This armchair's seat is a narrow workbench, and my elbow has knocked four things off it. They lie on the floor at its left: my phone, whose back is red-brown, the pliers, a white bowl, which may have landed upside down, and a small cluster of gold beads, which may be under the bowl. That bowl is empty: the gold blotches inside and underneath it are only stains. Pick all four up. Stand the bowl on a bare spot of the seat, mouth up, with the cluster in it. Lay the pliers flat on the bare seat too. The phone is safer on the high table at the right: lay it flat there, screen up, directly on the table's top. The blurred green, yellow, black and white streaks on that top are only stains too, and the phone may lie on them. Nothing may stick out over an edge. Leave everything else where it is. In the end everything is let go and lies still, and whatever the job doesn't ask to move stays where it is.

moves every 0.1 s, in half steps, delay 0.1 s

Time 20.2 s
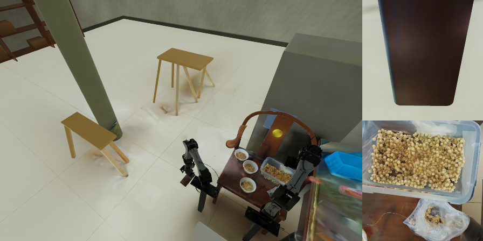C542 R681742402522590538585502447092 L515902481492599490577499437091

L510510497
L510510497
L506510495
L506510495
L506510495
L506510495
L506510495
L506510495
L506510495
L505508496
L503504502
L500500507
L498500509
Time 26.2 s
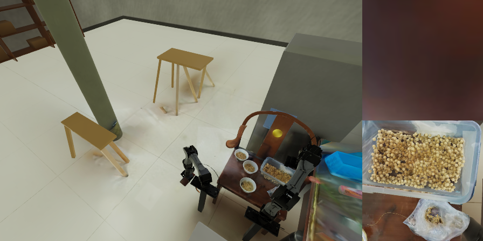C542 R681742402522590538585502447092 L516923481492599489575499434077

L486480522509496502490
L476458549515496503490
L478434546513500502490
L482410544512502501490
L493376547516506499490
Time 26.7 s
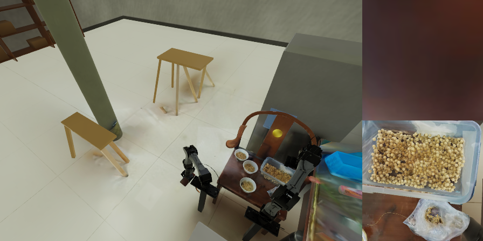C542 R681742402522590538585502447092 L516922480492599490575499434077

L505354551518510496490
R493494502503502502500 L521336543520514490490
R488490506507504508500 L532328538521516485490
R471478509515506511500 L543324529520520480490
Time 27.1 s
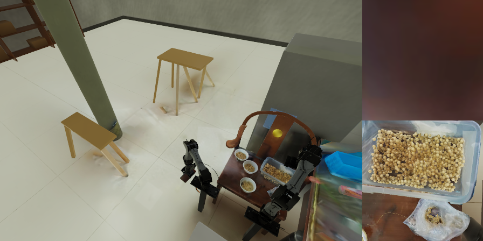C542 R681742402522590538585502447092 L517904480493599492572499431077

R457466515523506517500 L551324522519522474490
R443454523531510523500 L549324521520522473490
R430446528537512530500 L546324519521522471490
R420440531542516538500 L547324520526522472490
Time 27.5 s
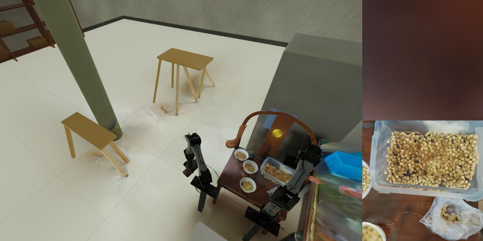C542 R677741403517589542582511444092 L523878480502600497565496424077

R415436532543518546500 L550324520529522471490
R415430534545516550500 L551322518530522470490
R418424534546516552500 L552324514531522468490
R416420530546514556500 L556324511534522468490
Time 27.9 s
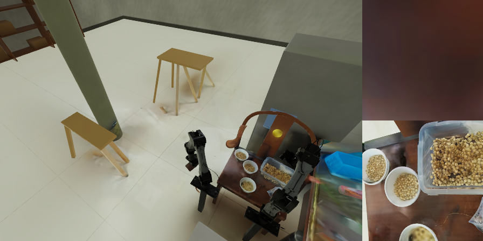C542 R666733408504581558570539440092 L530847480516599504555494417077

R414414526545514558500 L561324508536522467490
R414410519542510561500 L566320511540522470490
R415406514539508561500 L570316517543524469490
R418402510538508563500 L572318506544524470490
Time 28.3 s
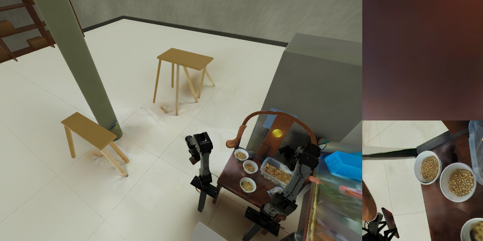C542 R657723412490568573550567445092 L538821479530595513545498411077

R420400504537506564500 L575318503547524470490
R425402494533504564500 L580316496550524470490
R430404491531500563500 L583314492550524470490
R438420489524498555500 L589318481551524468490
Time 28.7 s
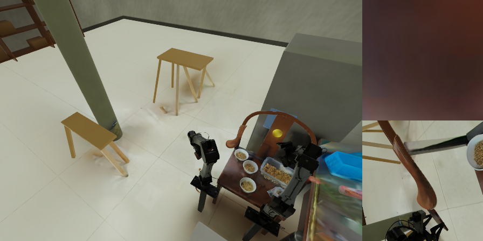C542 R648710413478549584525586456092 L548796475542588522536506407077

R444436489519496549500 L593320472551526468490
R458452489513496537500 L598324461550526465490
R469464487509496529500 L602326453550526462490
R479480492504496518500 L604328443551530461490
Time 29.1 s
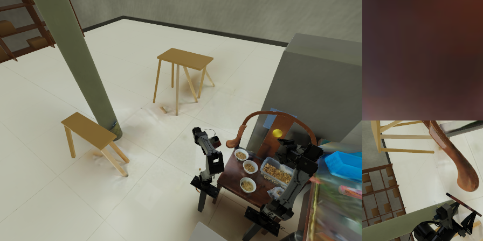C542 R642702413471536589507593464092 L559775469553579531527519406077

R486484495505496511500 L606332434550534460490
R489486495504498505500 L608336431549540457490
R491488496505498504500 L607340429548542456490
R496494499503498502500 L603350427544546453490
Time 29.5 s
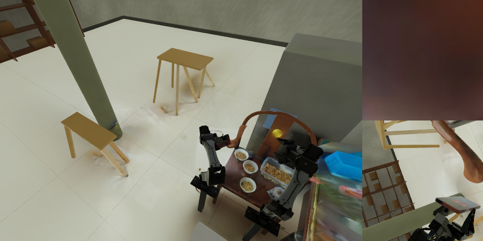C542 R641701413467534588500593464092 L575750460570560539513543410077

R499502504499496502500 L597354425542548454490
R498502503 L593374427533552455490
R498500503 L589388429525554456490
R497496500 L589406444517554460490
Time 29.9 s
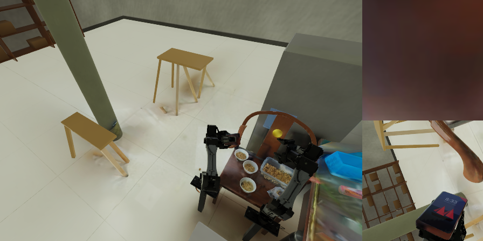C542 R641702413467534588498593463092 L591731452588536531501565424077

R494494498 L589422456509556464490
R494492498 L590436459505554469490
R494494498 L588444458506554472490
R497494498 L584450453510552473490
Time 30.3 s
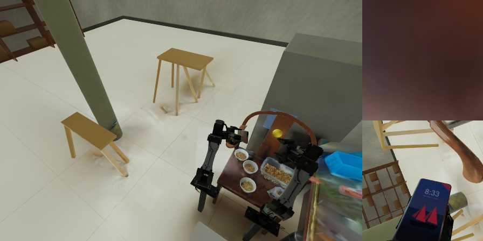C542 R641702413467535588498593463092 L605719449598517511494577436077

R495492496 L582458453510550473490
R494492498 L581468450511546475490
R494492498 L582480453508544479490
R494492498 L583490462508536479490
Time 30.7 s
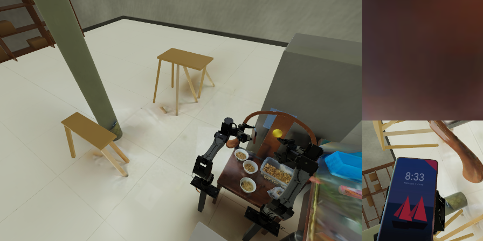C542 R641702413467535588498593463092 L622709445599500486493587452077

R496492499 L584496467509532477490
R496492499 L571492471508526479490
R497492498 L560486472508522479490
R497492498 L536482474506518485490
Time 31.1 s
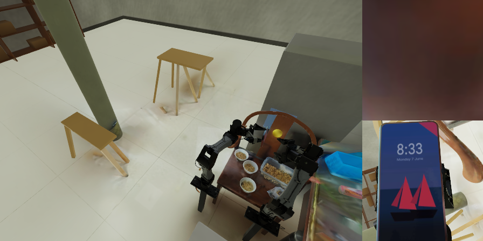C542 R641702413467535588498593463092 L639708439592487463500594466077

R494492498 L519476474505514489490
R494492498 L503468480504508491490
R494492498 L493460482504506491490
R494492498 L489462487503504492490
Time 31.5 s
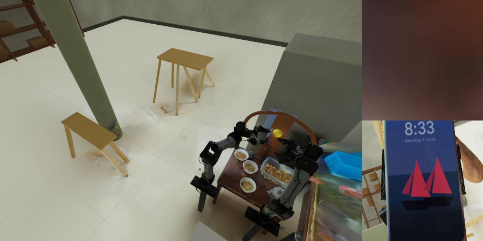C542 R641702413467535588498593463092 L645711437589485457501595468077

R494492498 L490464490502502494490
R497492498 L490482497498500499490
R497492498 L490496503493498502490
R494492498 L490494503493498502490
R494492498 L490494503493498502490
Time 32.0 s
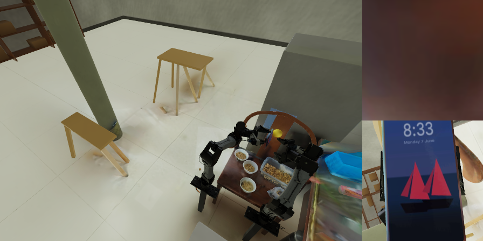C542 R641702413467535588498593463092 L644710437588485456500595468077

R494492498 L492494501
R494492498 L491492498
R494492498 L491492498
R497492498 L490492500
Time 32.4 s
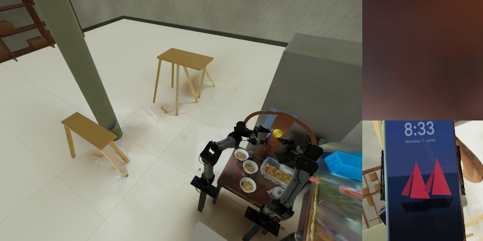C542 R641702413467535588498593463092 L645711437588485456500595467077

R497492498 L490492500
R494492498 L490492500
R494492498 L491492498
R494492498 L491492498
R496492499 L491492498
R494492498 L490492500
R497492498 L490492500
R497492498 L491492498
R493502510 L496496499498500499490
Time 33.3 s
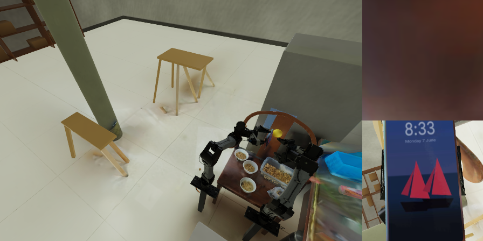C542 R641702413467535588498593463092 L645711437588485456499594466077

R489512519504496501500 L500500500500500500490
R486528542503498502500
R484540555500500503500
R489552569492504507500 L497496500
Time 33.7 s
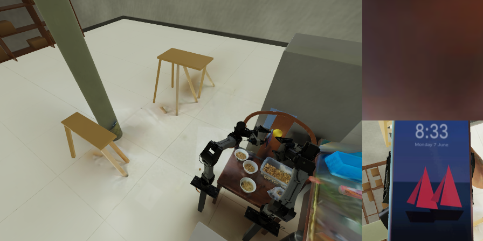C542 R640703419465531589502595468092 L645711437588485456499594466077

R498562578485508511500 L496494502
R499552566486508509500 L497494500
R498544553487508508500 L496494499
R496528532492508504500 L496494499
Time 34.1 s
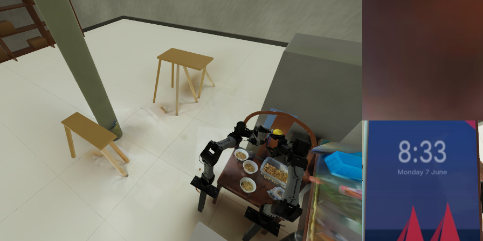C542 R638710430464532587500594465092 L645711437588485456499594466077

R496518519496506502500 L496494499
R499514512496504502500 L496494499
R500514507 L496494499
R499510504 L496494499
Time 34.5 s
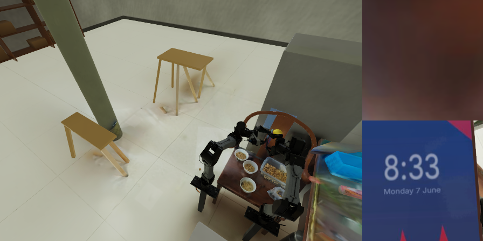C542 R638712433466533588498593464092 L645711437588485456499594466077

R498510506 L497494498
R496492492504500498500 L497494498
R494476481509500494500 L497494498
R496478482508500496500 L496494499
R495478484508500496500 L496494499
R494482488505500496500 L497494498
